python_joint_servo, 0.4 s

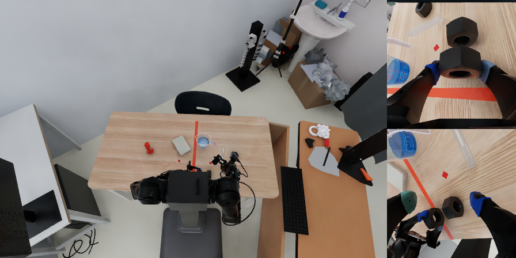R joints -14 14 10 107 49 -26 -60, 231 -167 103, 45 27 -85, -53 -69 -50, 75. L joints -17 -29 69 75 21 -7 -15, 191 -40 47, 25 -81 -53, -86 7 -51, 51. Camera -163 -38 1292, 47 3 -88, 2 -100 -2
right.servo_j([-0.246, 0.237, 0.180, 1.873, 0.853, -0.462, -1.041])
right.gripper.move(0.075)
left.servo_j([-0.296, -0.506, 1.212, 1.314, 0.360, -0.126, -0.262])
left.gripper.move(0.051)

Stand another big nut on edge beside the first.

right.gripper.move(0.076)
left.servo_j([-0.282, -0.416, 1.178, 1.176, 0.404, -0.080, -0.391])
left.gripper.move(0.011)
